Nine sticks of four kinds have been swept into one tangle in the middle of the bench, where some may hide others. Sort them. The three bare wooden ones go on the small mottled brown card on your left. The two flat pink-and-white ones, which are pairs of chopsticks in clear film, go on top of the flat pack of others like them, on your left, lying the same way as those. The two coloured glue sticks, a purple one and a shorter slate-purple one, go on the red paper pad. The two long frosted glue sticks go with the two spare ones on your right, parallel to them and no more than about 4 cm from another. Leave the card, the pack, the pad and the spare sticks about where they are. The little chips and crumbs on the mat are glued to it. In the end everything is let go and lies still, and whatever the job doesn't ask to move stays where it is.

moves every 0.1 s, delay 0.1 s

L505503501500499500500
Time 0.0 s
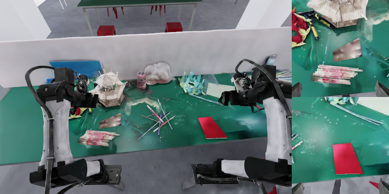C551 R596635346498587549600502500092 L422635346501587549600501496092

L510506503499498500500
L521513506499495499495
L528516509499492499495
L525515507499491499491
L524514507499488499491
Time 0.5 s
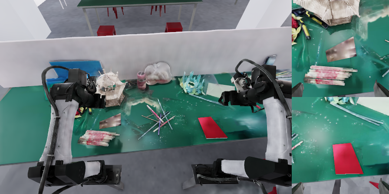C551 R596635346498587549600502500092 L430641348502589546600500496087

L525516509499487499491
L529520511498486498491
L521518510499487499491
L521518510499487499491
L524518510499487499491
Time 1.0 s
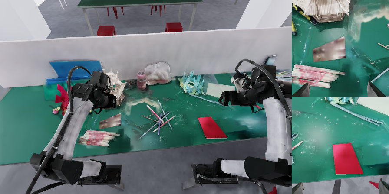C551 R596635346498587549600502500092 L443648351499590543600499505070

L530521512499487498491
L522518510499489499491
L523517510499488499491
L526517511499488498491
L532521513499488498491
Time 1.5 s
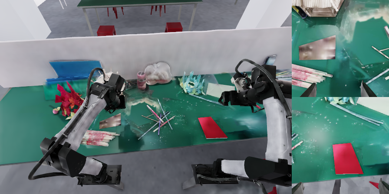C551 R596635346498587549600502500092 L453655354497592540599498514054

L524515512500489498491
L525513512501489498491
L528511514502489497491
L535514516502489497491
L528508515503490497492
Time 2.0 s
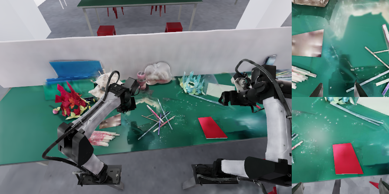C551 R596635346498587549600502500092 L466666356494594533597498524036

L529506516504490497495
L532506518504489496500
L538510519504489496500
L530509515503490496500
L530509515503490496500
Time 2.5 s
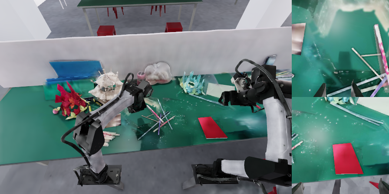C551 R596635346498587549600502500092 L478673360492595531594497533030

L533508518504489496500
L540512519503489495500
L532510515503491496500
L531511515503491496500
L534510516503490495500
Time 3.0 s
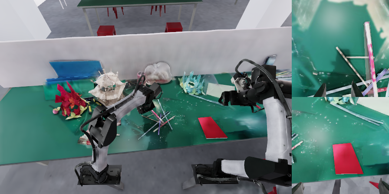C551 R596635346498587549600502500092 L490682363491596528590496543030

L540514517503490495500
L531513513502492496500
L527514511501492497500
L524512511502493496500
L524513510502494496500
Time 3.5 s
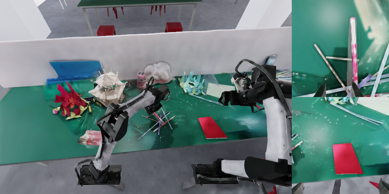C551 R596635346498587549600502500092 L501689367492596527586493550030

L522512508501495497500
L519510508502496497500
L515508507502497497500
L511507505502497497500
L510507505502498497500
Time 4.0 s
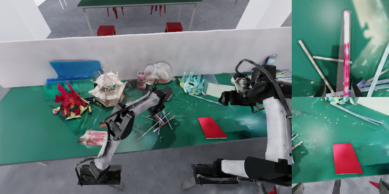C551 R596635346498587549600502500092 L506695369491596527583492555030

L510508504
L507509502
L506512500
L505513500
L504513499
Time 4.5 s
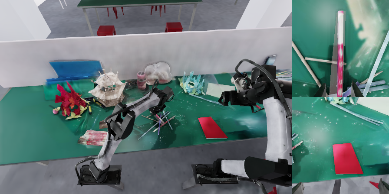C551 R596635346498587549600502500092 L508696371494595529582489556030

L502512498
L502510498
L502509498
L503509498
L503508498
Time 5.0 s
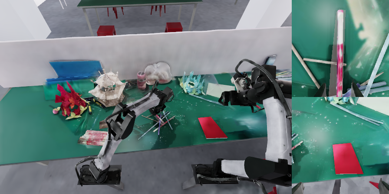C551 R596635346498587549600502500092 L508697371493596529582489556030

L503507499
L503507499
L503507499
L503507499
L503507499
L503506499
L502503500
L501501500
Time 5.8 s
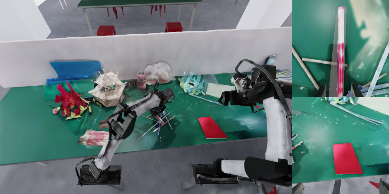C551 R596635346498587549600502500092 L509699370493596528582490556030

hold
hold
hold
L501508501
L502516501
L501521500
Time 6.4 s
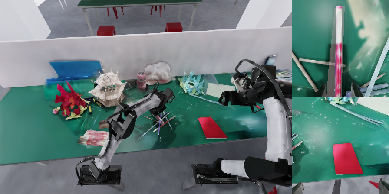C551 R596635346498587549600502500092 L510700371494595529582488556030

L499524498
L498519497
L497513496
L498507497
L499503498
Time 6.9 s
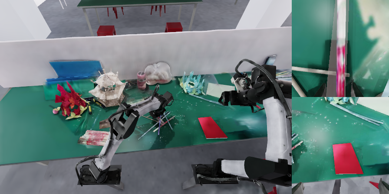C551 R596635346498587549600502500092 L509707371493596528582489556030

L500499500499501500495
L500499499499501500495
L500499500499501500491
L500499500500500500491
L500499500500500500491
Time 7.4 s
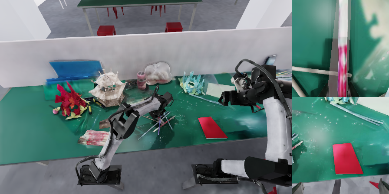C551 R596635346498587549600502500092 L509708370493596528582489556020

L500499500500500500492
L500499500500500500493
L499499500500500500495
L499499500500500500495
L499499500500500500495
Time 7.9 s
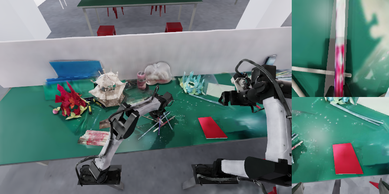C551 R596635346498587549600502500092 L509708370493596528582489556009

L499499500500500500495
L501494502500500500506
L503490504
L505476506
L508463510
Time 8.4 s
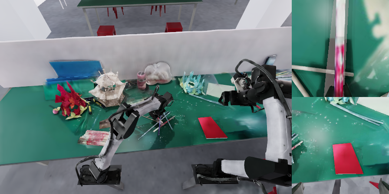C551 R596635346498587549600502500092 L509707370492596526582492557009

L509453511503500498500
L508451510503500497500
L506463508503500497500
L504474507502500498500
L502486505
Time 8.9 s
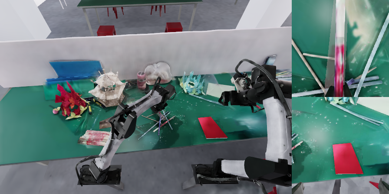C551 R596635346498587549600502500092 L511692371493596527582491557009

L503490505
L502494505
L501494504
L501493504
L501493504
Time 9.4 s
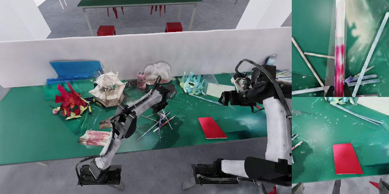C551 R596635346498587549600502500092 L511691371492596526582491557009

L501493504
L501493504
L501493504
L501495504
L500497502
L500498501
L500498501
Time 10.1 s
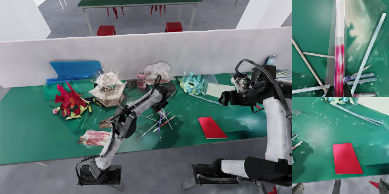C551 R596635346498587549600502500092 L511690372493596527582490557009

L500498501
L500498502
L500498501
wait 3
L494499499501499500500
L489499496501498500500
R496503500 L475499490500494501500
R492506501499501500500 L463490486502491501500
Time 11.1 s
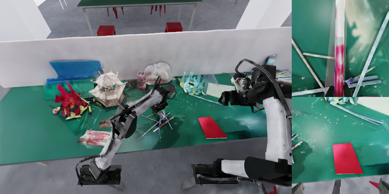C551 R596635346498587549600502500092 L510693371491596525582493557009

R491506501 L465480490504490499500
R485507501499502500495 L462477491506489499500
R480511501498503499495 L458483490505488501500
R476514501497504499491 L452488487504487502500
R484509500499506499493 L462489492504489501500
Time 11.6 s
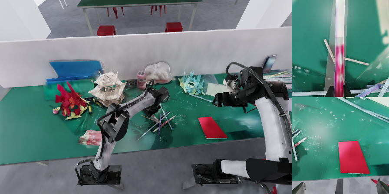C551 R588641347496590544600503503086 L497692364487596523575495565009

R483511500498507499491 L462488492505488501500
R477515501498507499491 L460488490505488502500
R470519502497507499491 L454489486504487502500
R479515502497508499493 L462489491505489502500
R479517503497508499491 L462489491505489502500
